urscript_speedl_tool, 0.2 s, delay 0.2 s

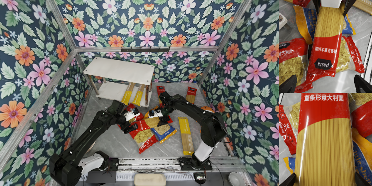R 122 778 368, -47 86 -19, -22 9 97, 76. L -53 705 320, 59 78 19, 38 -6 -92, 92. Camera 897, -1 78 63, 100 1 0

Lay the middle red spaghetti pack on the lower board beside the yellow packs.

speedl(in_tool([-0.068, -0.011, 0.033, 0.11, -0.23, 0.10]), a=5) # right
rq_move(157) # right
speedl(in_tool([0.008, -0.003, -0.006, -0.02, -0.01, 0.00]), a=5) # left
rq_move(1) # left
